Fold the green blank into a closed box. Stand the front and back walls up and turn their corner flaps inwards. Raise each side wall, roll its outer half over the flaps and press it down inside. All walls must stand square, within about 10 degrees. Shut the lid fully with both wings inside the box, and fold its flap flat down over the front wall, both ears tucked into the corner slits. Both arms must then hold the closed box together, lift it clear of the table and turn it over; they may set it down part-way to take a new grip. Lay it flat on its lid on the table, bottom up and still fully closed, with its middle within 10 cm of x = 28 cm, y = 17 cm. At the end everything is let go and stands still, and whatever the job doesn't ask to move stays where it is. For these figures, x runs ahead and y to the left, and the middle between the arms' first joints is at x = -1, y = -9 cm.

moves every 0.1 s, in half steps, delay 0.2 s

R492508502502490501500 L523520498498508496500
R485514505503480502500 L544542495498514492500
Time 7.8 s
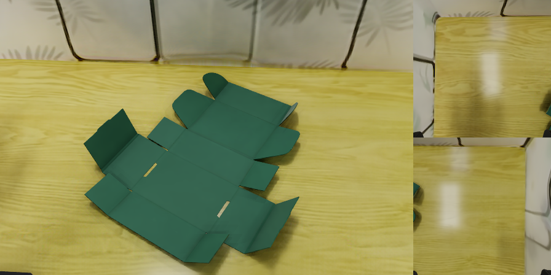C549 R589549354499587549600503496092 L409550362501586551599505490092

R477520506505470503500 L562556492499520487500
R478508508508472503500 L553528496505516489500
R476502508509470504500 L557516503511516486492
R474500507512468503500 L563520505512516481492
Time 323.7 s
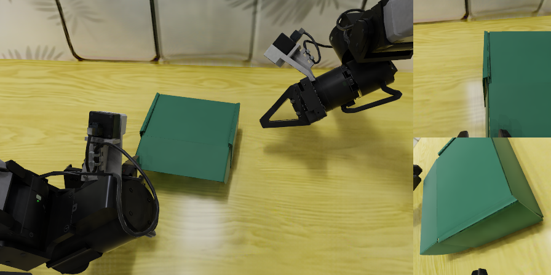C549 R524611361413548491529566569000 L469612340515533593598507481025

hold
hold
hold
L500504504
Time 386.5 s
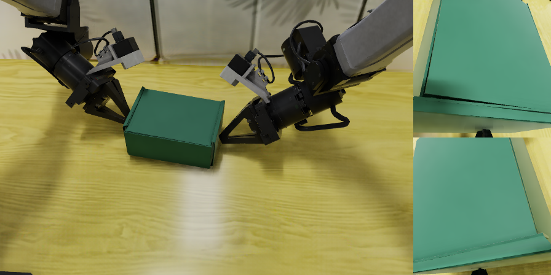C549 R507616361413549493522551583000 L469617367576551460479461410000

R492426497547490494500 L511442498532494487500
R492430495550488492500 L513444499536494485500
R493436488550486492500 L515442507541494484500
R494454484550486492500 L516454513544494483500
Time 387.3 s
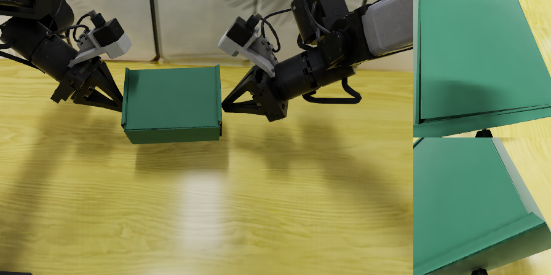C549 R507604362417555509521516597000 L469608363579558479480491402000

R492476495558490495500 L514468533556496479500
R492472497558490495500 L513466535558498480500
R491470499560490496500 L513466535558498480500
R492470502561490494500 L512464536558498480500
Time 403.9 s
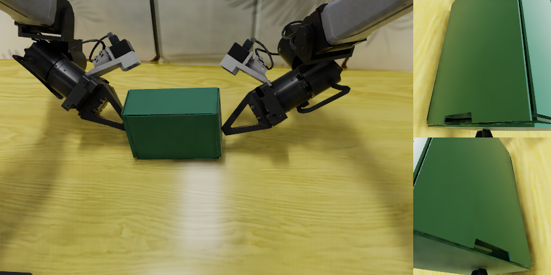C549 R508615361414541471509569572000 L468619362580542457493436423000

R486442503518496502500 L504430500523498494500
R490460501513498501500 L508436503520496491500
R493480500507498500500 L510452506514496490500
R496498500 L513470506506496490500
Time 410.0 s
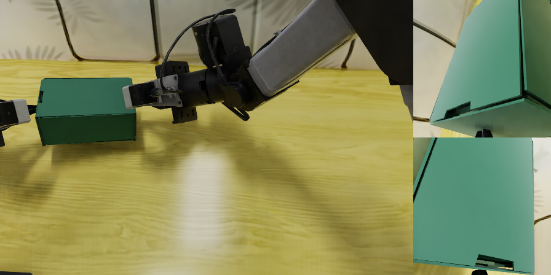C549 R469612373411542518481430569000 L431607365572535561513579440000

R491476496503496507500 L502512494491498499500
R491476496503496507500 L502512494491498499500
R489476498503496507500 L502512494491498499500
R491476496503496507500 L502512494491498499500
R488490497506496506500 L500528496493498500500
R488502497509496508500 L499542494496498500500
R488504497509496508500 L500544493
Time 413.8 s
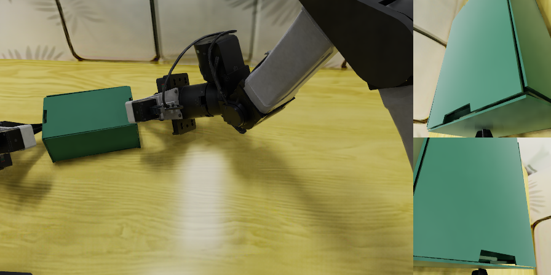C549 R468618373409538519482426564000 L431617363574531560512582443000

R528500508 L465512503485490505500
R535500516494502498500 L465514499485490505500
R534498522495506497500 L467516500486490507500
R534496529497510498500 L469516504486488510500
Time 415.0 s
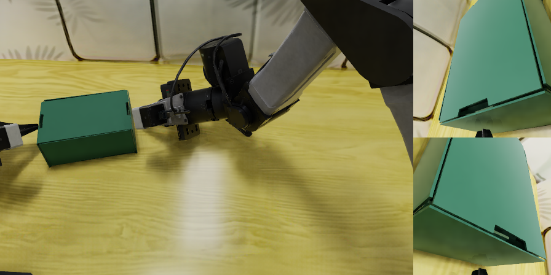C549 R471620371409539513479429567000 L428616362575530559514580441000

R500486507 L491514503495494508500
R500490504 L494508501497498505500
R499496502 L497504501
hold
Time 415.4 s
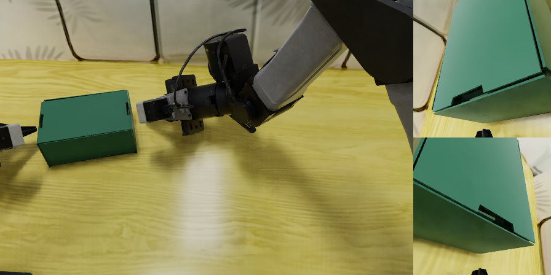C549 R472618373409539516481428566000 L426619363572536560513578438000

hold
hold
hold
hold
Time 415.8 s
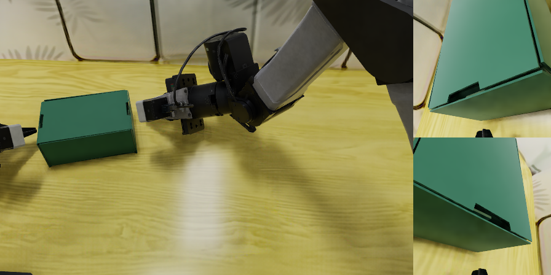C549 R472619373409539516481428566000 L426619363572536559512577438000

R503472502491504496500 L498472503491496499500
R508446503481506493500 L496448507479494499500
R510432511473512490500 L494436513469492499500
R506430520467516488500 L501446510458490495500
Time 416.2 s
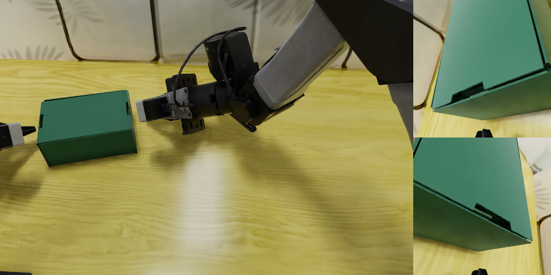C549 R473615373410542515480431570000 L424612365570538561511578439000

R506444528464520486500 L510466499444490490500
R512460526459522483500 L513476494440488490500
R513476525451524480500 L509480504436490492500
R509484530447526483500 L506486513432490494500
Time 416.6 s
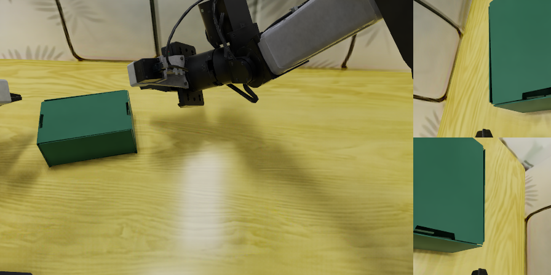C549 R472604376413547516482440578000 L423603369567547557513569429000

R506486532446526484500 L504492517429492495500
R505498529444526483500 L505506515423490493500
R506514528441526481500 L505512510421490494500
R506536523438524479500 L507512507423492493500
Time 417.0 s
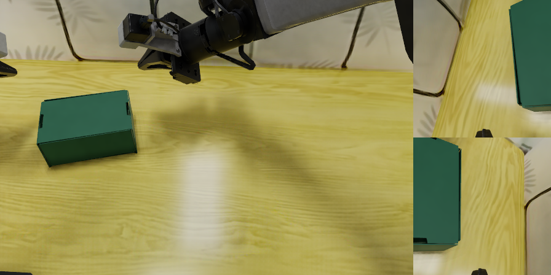C549 R471594382417554516489457589000 L421597377565559547514551415000

R511558512446518480500 L508516495439494494500
R513562509448516481500 L509518489444494495500
R512556508454516482500 L510516488446494496500
R506544513459514486500 L510512499450496496500
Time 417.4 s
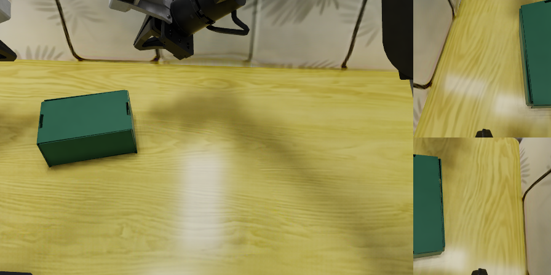C549 R471592385422561512496476597000 L420595381565569532517528406000

R505540510463512488500 L511512498456496495500
R507542507470510491500 L511520486463496495500
R507544507469510489500 L512522481472498496500
R505542510467510488500 L514524483478498498500
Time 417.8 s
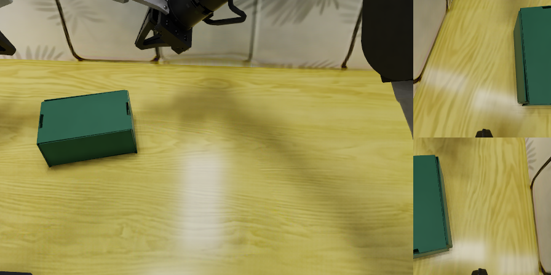C549 R470592388425565508501489599000 L420594384564573523519514403000

R499536516466512490500 L512522489482500498500
R503536514464512489500 L512522493485500497500
R508544503469508489500 L512520493485500497500
R508550498473504490500 L508518495488500497500
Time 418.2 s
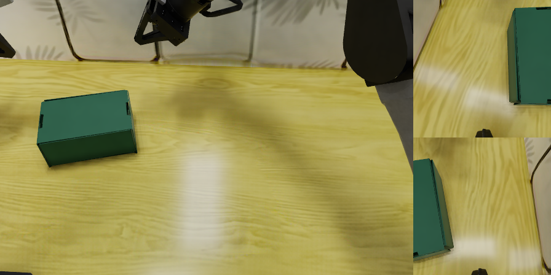C549 R469590391426567506505497600000 L420595382564574520519510402000

R510552492477502492500 L504510498492500497500
R505548496483502494500
R503544499486502496500
R502542501488500497500
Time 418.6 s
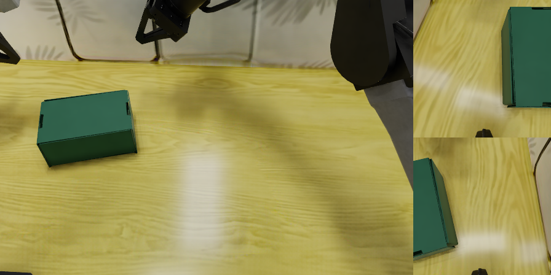C549 R470591390429570504508503600000 L421597382565574516519505402000

R501538503489500498500
R500524500491500499500
R498506499
R495490497
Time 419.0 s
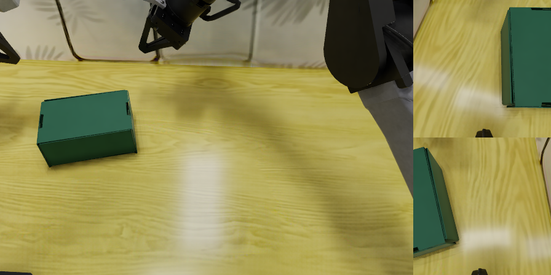C549 R471598391431572501509507599000 L421597382565574516519504402000

R494488498
R497494498
R498494499
R498496499
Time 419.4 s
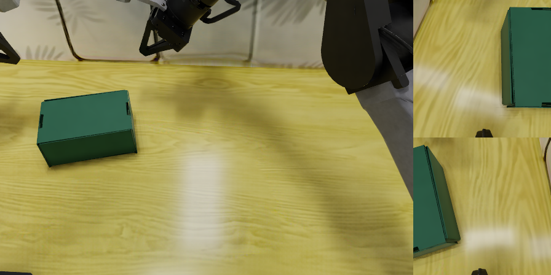C549 R471597391430571500508508599000 L421597382565574516519504402000

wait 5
R498498499502500501540 L500500500500500500540
R500498500502500501540 L500500500500500500540
R500498500502500501540 L500500500500500500540
R500498500502500501540 L500500500500500500540
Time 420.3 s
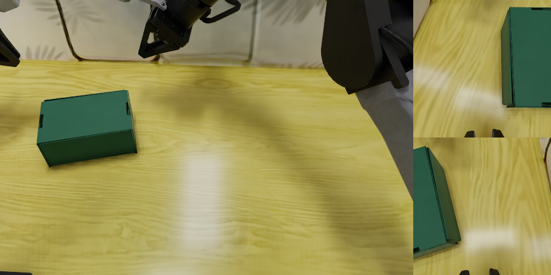C549 R471597391430571500508509599040 L421597382565574516519504402039

R500498500502500501540 L500500500500500500540
R500498500502500501524 L500500500500500500524
R500494500502500501509 L500500500500500500509
R499490502
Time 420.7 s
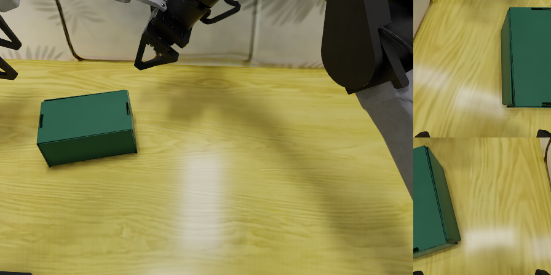C549 R471598391430571500508509599090 L421597382565574516519504402089

R499490502
R500490500
R500490500
R500490500
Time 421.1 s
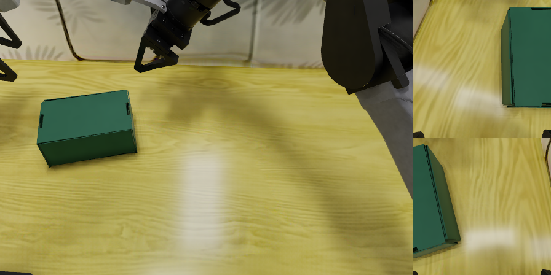C549 R471598391430571500508509599091 L421597382565574516519504402091

R500490500
R500490500
R500490500
R500492500
R500496500
hold
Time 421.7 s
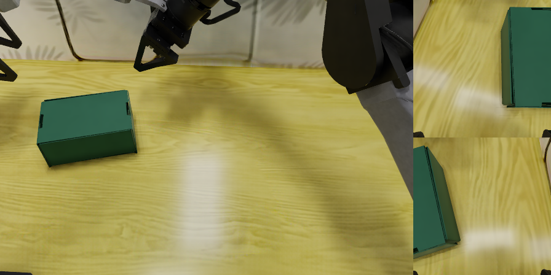C549 R471597391429571500508508599092 L421597382565574516519504402091

hold
hold
hold
hold
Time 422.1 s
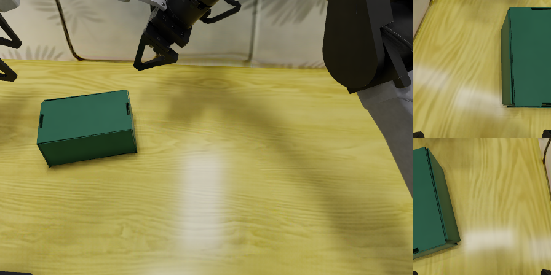C549 R471597391429571500508508599092 L421597382565574516519504402091

hold
hold
hold
hold
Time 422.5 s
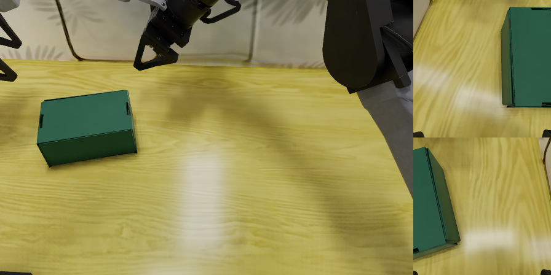C549 R471597391429571500508508599092 L421597382565574516519504402091

hold
hold
hold
hold
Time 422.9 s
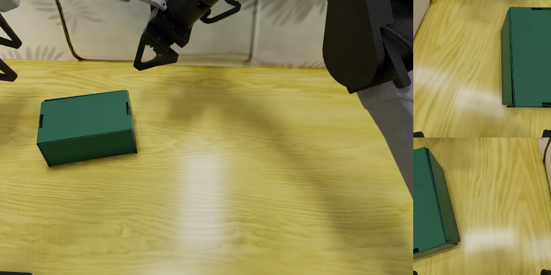C549 R471597391429571500508508599092 L421597382565574516519504402091

done
